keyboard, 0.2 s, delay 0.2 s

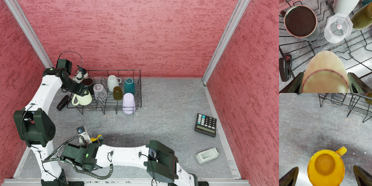R -240 750 284, -27 71 65, 91 -4 42, 99. L -334 700 581, 18 91 37, 91 -2 -41, 74. Camera 879, 1 78 63, 100 -1 0

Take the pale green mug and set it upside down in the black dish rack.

R> f14 L> a1 f18 x41
